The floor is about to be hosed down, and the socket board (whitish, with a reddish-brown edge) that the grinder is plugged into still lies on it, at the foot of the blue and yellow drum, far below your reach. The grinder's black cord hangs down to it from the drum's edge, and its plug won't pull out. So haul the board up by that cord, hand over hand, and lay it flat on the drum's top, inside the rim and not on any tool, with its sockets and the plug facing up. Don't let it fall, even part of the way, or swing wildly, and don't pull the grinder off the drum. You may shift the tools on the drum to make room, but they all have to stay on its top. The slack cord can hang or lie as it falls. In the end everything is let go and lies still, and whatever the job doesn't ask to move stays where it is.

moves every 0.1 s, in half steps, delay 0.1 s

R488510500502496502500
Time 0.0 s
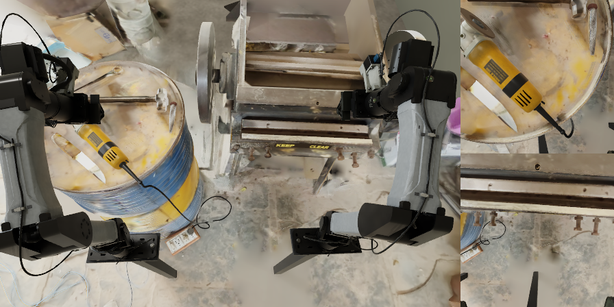C561 R583644359496588548600502505092 L405643354500586550600498503092

R476520500502492502500
R455534501507486505500
R437538499511480508500
R432538494511480510500
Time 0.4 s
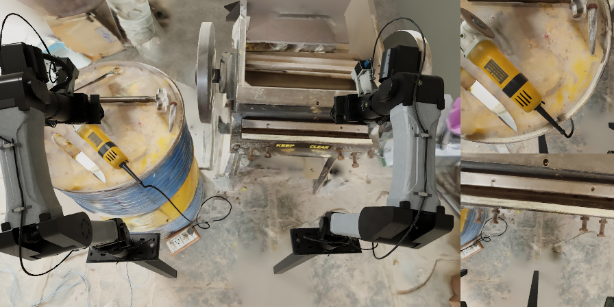C561 R579650360493588547599502510092 L405643354500586550600498503092

R428540495510480512500
R428544497510480514500
R426546495510480516500
R444528494506486513500
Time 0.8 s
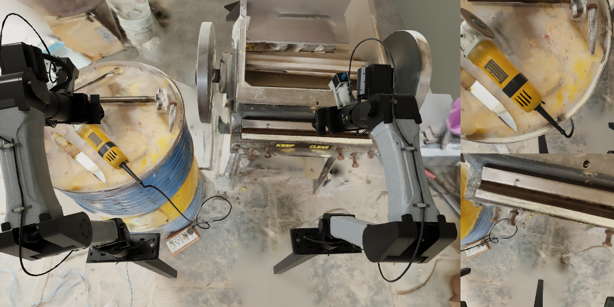C561 R568660360484585550597505522092 L405643354500586550600498503092

R444528494506486513500
R437532499510482512500
R428544495510480514500
R447530492506486511500
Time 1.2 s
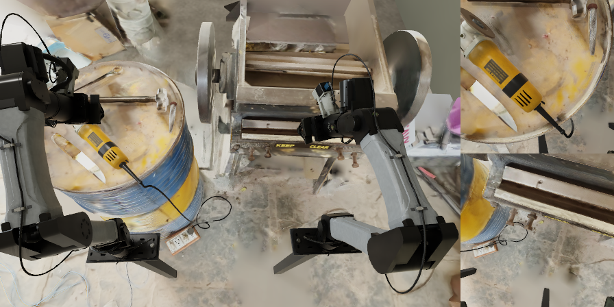C561 R559668361476583551594508532092 L405643354500586550600498503092

R449530492504486513500
R440530497508482513500
R428542495508478513500
R447530492504484511500
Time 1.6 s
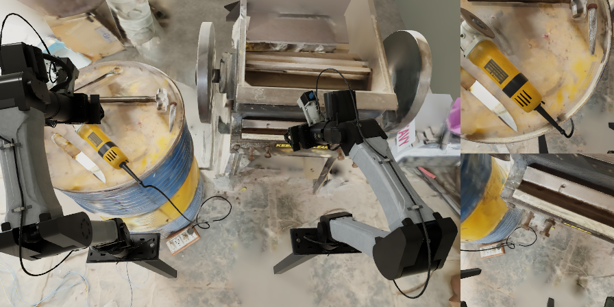C561 R551675361467580551590511542092 L405643354500586550600498503092

R447530492504484513500
R440532497508482513500
R428546493506478513500
R447536492502484510500
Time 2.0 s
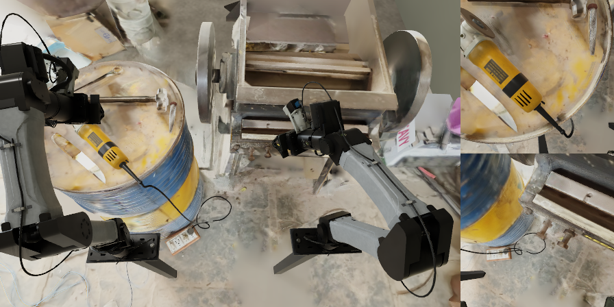C561 R542682361459575551585512551092 L405643354500586550600498503092

R449540492501484510500
R442542495502482512500
R430554492502478512500
R447544488499482510500
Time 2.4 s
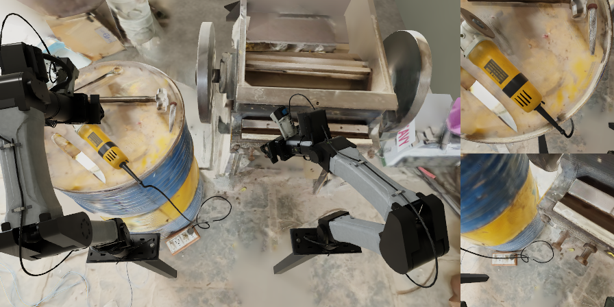C561 R533690361450571550579513560092 L405643354500586550600498503092

R447544486499482508500
R440542493502480510500
R431556490502478510500
R451544487499482508500
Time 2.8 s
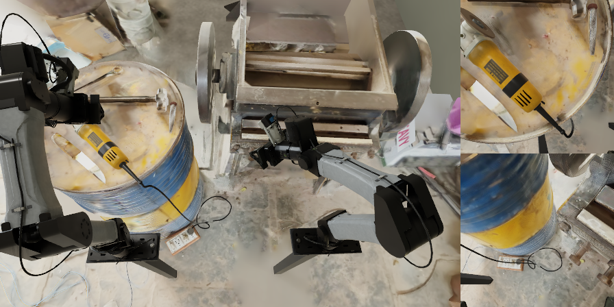C561 R524698362443568546572514568092 L405643354500586550600498503092

R452546483499482508500
R445544488502480510500
R436560484502476510500
R454550481499480506500
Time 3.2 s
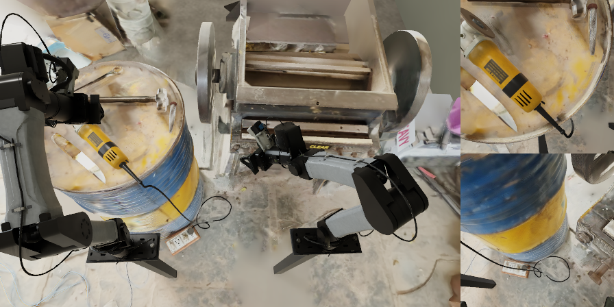C561 R516706361436563543565515575092 L405643354500586550600498503092

R455550479499480506500
R448548482503478508500
R440562479503474508500
R457552475499478504500
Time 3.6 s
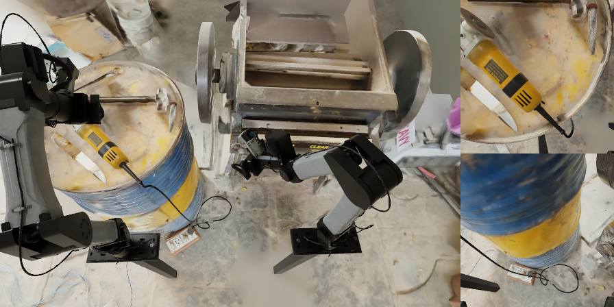C561 R509715360429560538557516580092 L405643354500586550600498503092

R459550474501478504500
R451548479507476509500
R445566474507474509500
R459552478503478505500
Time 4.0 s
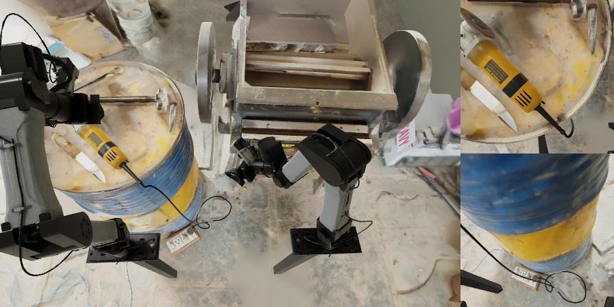C561 R502725358424556532549516586092 L405643354500586550600498503092

R456546481505478507500
R443538492510476512500
R437554487510472512500
R452542483507478509500
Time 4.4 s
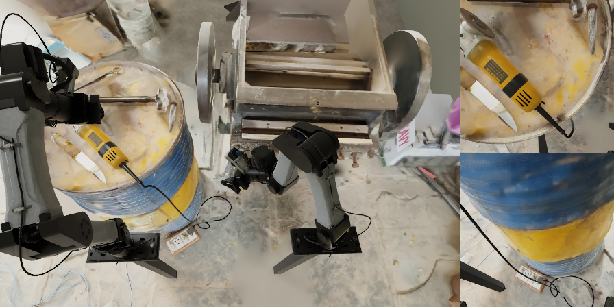C561 R497735355420554526540516590092 L405643354500586550600498503092

R454540483507478509500
R447544486510476512500
R442558481510472512500
R456544481507478509500
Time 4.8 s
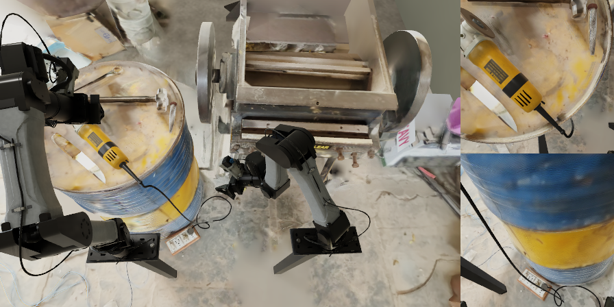C561 R491745353416550519530515594092 L405643354500586550600498503092

R455542479509476509500
R448544482510474514500
R445562478510472512500
R459546476507478509500
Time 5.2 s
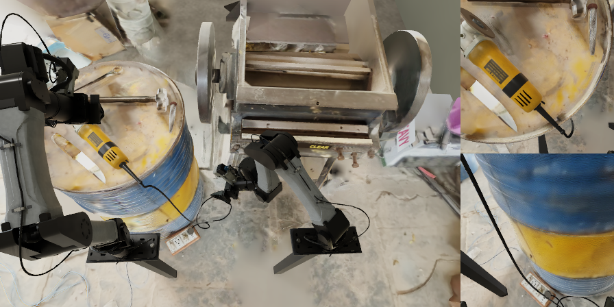C561 R485755350412546512520513597092 L405643354500586550600498503092

R457544477508478511500
R450546481510476514500
R447562474510472512500
R461546474509476509500
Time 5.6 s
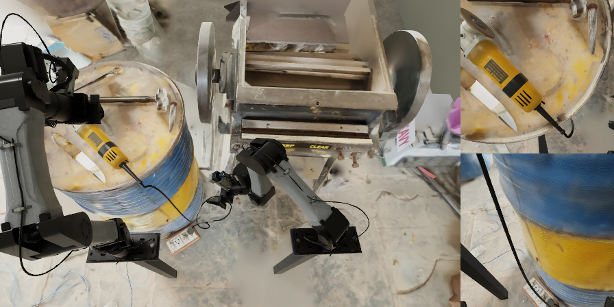C561 R479765348410543505510511599092 L405643354500586550600498503092

R459542476508476511500
R455548477510476512500
R451558473510474512500
R464548470509478509500
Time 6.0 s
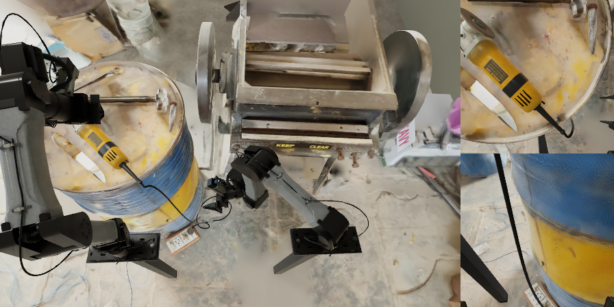C561 R474774345408539497500507600092 L405643354500586550600498503092

R467540475507480509500
R469534479505482509500
R470532481505482507500
R475528478505484507500
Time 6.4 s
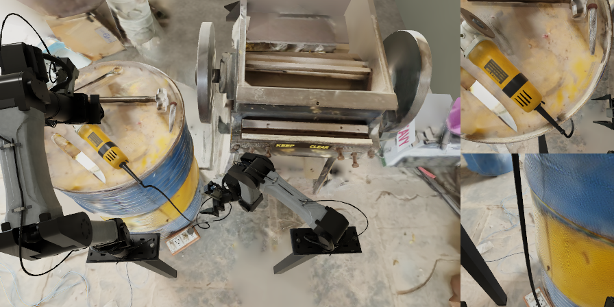C561 R469782343407536491492505600092 L405643354500586550600498503092

R479522481505486507500
R480518483505486505500
R482514485503488505500
R482512485503488507500
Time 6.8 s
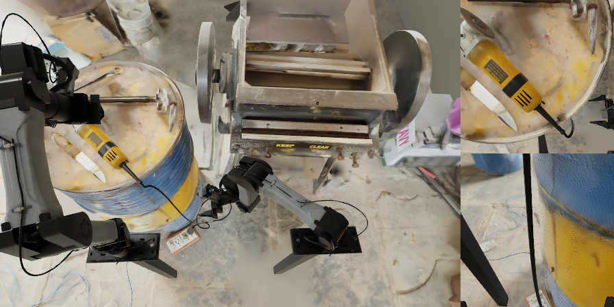C561 R467786342407535487488503599092 L405643354500586550600498503092

R484514484503490505500
R487516482503490505500
R488512486503490505500
R490506488501492504500
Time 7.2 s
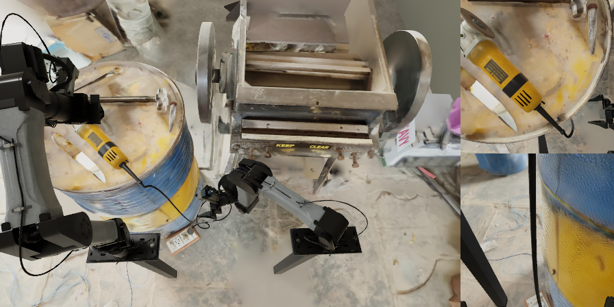C561 R466789341407534485485502599092 L405643354500586550600498503092

R491502491502492502500
R491500491502494502500
R491498491502494502500
R489498492503494505500
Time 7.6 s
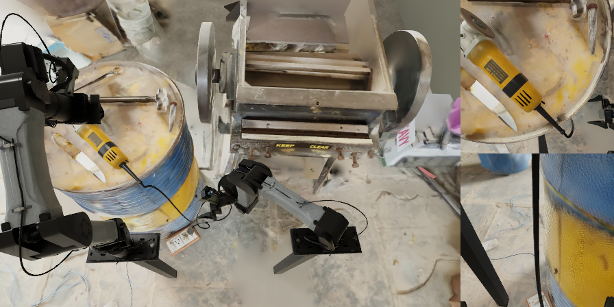C561 R466789340407534484484502599092 L405643354500586550600498503092

R491498493501496504500
R497500495
R501502496
hold
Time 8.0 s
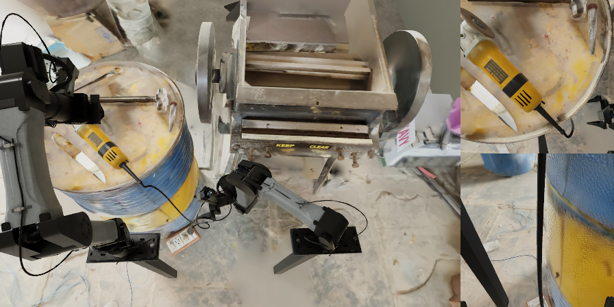C561 R465789339407533483482502598092 L405643354500586550600498503092

hold
hold
hold
hold
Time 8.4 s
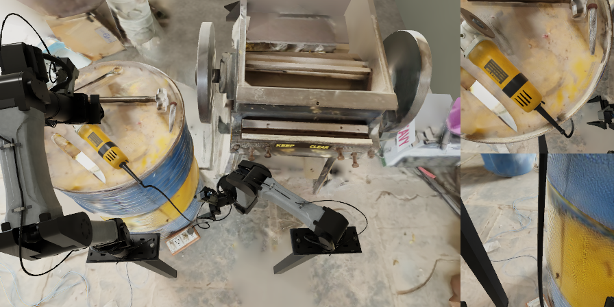C561 R465789339407532483482501598092 L405643354500586550600498503092

hold
R482506495500504500473
R465512491500506502473
R441522487500512502487
R434526492498516500500
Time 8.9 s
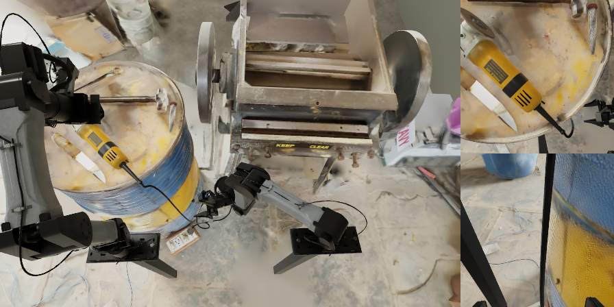C561 R461790337406530482481499598066 L405643354500586550600498503092

R437526501496518499500
R460518512494518497500
R467516517496516497500
R469516516497514495500
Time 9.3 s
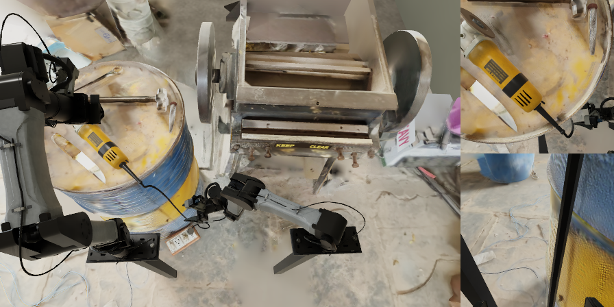C561 R451793335405529485484498599066 L405643354500586550600498503092

R468516511497512495500
R473514508496512497500
R478512511498512498500
R484514512496510497500
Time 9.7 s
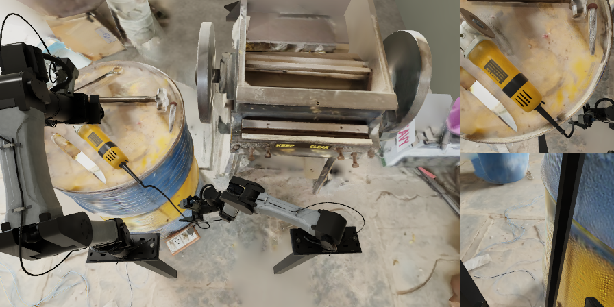C561 R446795335405529488487499599066 L405643354500586550600498503092

R484512510496510497500
R484510510498510498500
R485510508498508498500
R487508508498508498500
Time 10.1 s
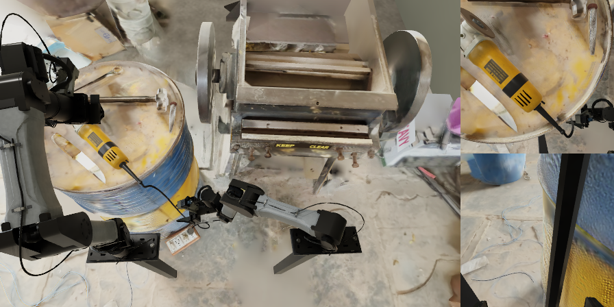C561 R443796335405529490489499599066 L405643354500586550600498503092

R494506511498508498460
R498506512497508495460
R498506512497506495460
R499504510498506498474
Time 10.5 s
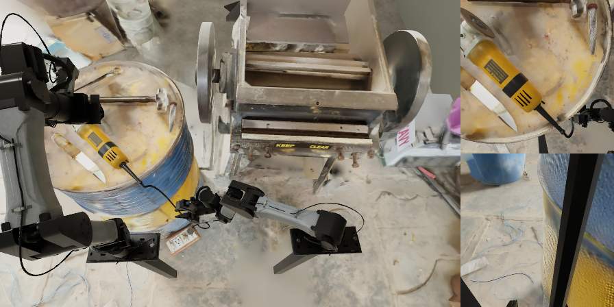C561 R442797335405529490489499599019 L405643354500586550600498503092

R499502510498506498489
R499502508
R499502506
R499500504
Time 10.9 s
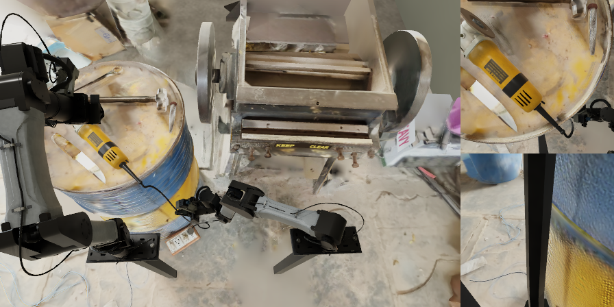C561 R442797336405530492491500600005 L405643354500586550600498503092

hold
hold
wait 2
R503492505 L507504497502500500500
R507484507 L513508494504502501500
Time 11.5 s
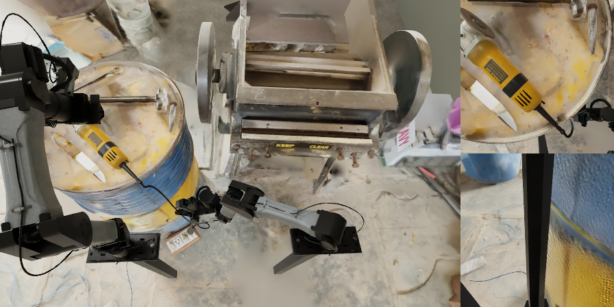C561 R442797336405530492492500600005 L405643354500586550600498503092

R520464515500500498496 L532520487510504499500
R524436528 L550522479516506500500
R525414538504498499496 L557524468518504499500
R525398550 L555526470518502499500
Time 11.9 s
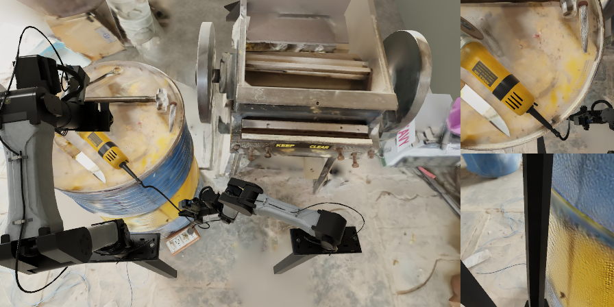C561 R447796335407535492493504600005 L411648353503584554600498498092

R519390551509496505496 L548528473517500496500
R515384547509496507496 L546530474515500496500
R516378545511494508496 L544530476516498498500
R514376544511492510496 L546530476516498498500
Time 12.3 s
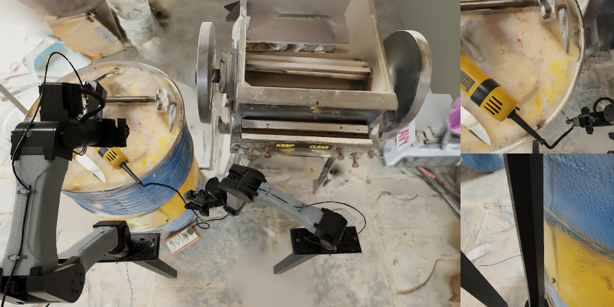C561 R454787340409540493495506600005 L421653348506578562600498492092

R513372546513492510496 L542530476516496498500
R516372543511492510496 L540532478516494498500
R518374539511492510496 L535532479516494498500
R517372537512492512496 L533530479516492498500
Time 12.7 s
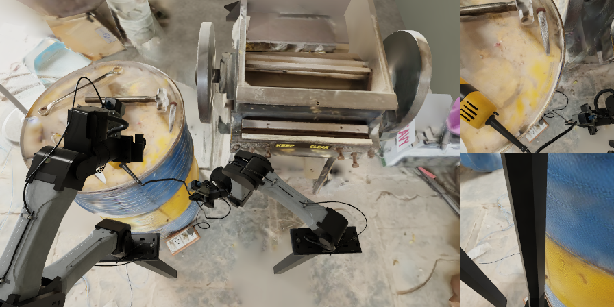C561 R460774346409542494496506600005 L431658344511572568599499486092

R515370535512492512496 L533528481517492496500
R515372533512492512496 L533528483519490497500
R514368528512494512496 L531528484519490497500
R515368524512496514496 L528528486521488497500
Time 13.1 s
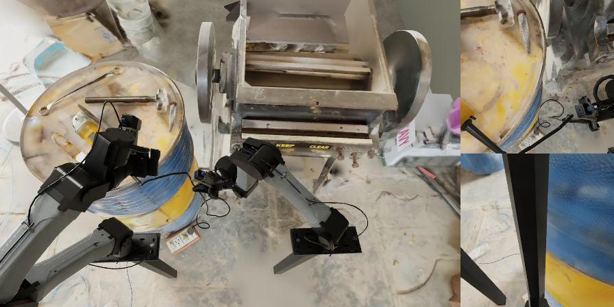C561 R465759351410543495498506600005 L441665339515566573598499480092

R513368522510496514496 L528526488521488497500
R512370518510496514496 L528526488521488497500
R514370516510498516496 L528526488523488495500
R512372514510498516496 L528526488523488493500
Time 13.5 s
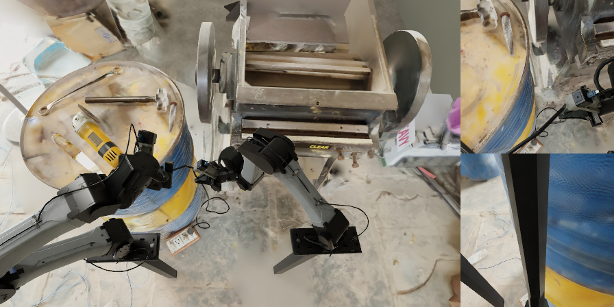C561 R468746353409541498500505600005 L448671336517561577597501477092

R513374510508500515496 L526530490521486495500
R513374508506500515496 L526532490521486495500
R513374508506500515496 L528532490521488495500
R513376508504502515496 L528534490521488493500
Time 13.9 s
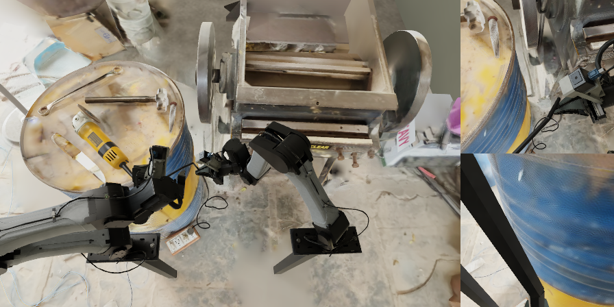C561 R470731355407538501502502600005 L456677332519554582597502477092

R513376506504502515496 L528534490521488493500
R514380504504504515496 L526536488521490493500
R512380504504504517496 L522534487519490493500
R510382503504504517496 L520532489520492491500
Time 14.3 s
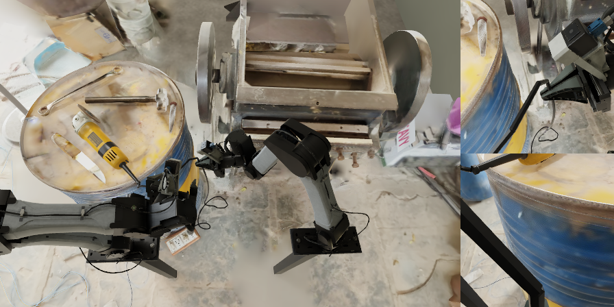C561 R471715356406534504505501600005 L462685329518548586597504477092

R512384504502506514496 L522530489520492491500
R512384504504506515496 L518528490517492492500
R510386503504506515496 L515520492515492492500
R510398503504506515496 L511516494514494490500
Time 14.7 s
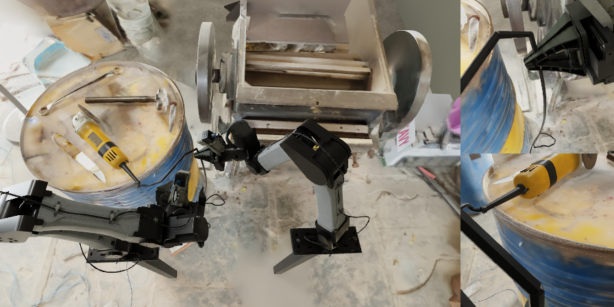C561 R471700357405529507508501600005 L467692326518542589597505478092

R508418501502504512496 L508510497513494492500
R508428501502504512496 L504506499511496494500
R506432499502502510496 L504504499511496494500
R506432501504502511496 L503502496509498495500
